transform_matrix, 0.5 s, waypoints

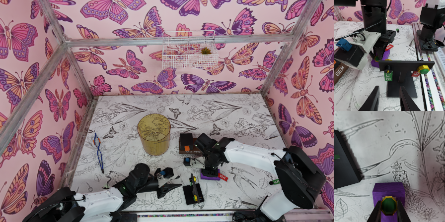R 203 -101 47, 3 14 -99, 99 -12 1, 21. L 136 31 116, 17 -93 -32, -98 -18 0, 29. Camera -117 66 887, 64 0 -77, -2 -100 -2
right matrix: 0.118 0.993 0.030 0.203 0.983 -0.121 0.137 -0.101 0.139 0.014 -0.990 0.047; gripper: 0.021
left matrix: 0.058 -0.984 0.169 0.136 -0.310 -0.178 -0.934 0.031 0.949 0.002 -0.315 0.116; gripper: 0.029

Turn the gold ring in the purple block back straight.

right matrix: 0.103 0.993 0.052 0.203 0.882 -0.115 0.457 -0.107 0.460 -0.002 -0.888 0.048; gripper: 0.015
left matrix: 0.059 -0.984 0.168 0.136 -0.311 -0.178 -0.934 0.031 0.949 0.003 -0.317 0.116; gripper: 0.030
